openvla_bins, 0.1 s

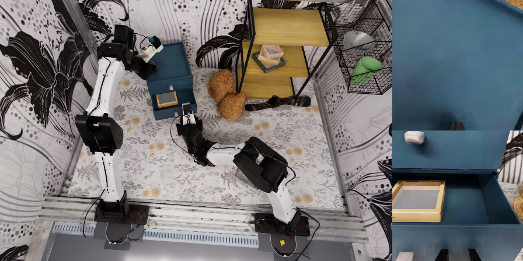R -42 -74 943, -21 -77 61, 98 -19 9, 15. L -169 -241 890, 44 -2 90, 70 63 -33, 0. Camera 922, 0 -46 -89

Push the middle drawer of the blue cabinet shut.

126 118 133 128 127 129 39 128 128 128 128 128 128 0
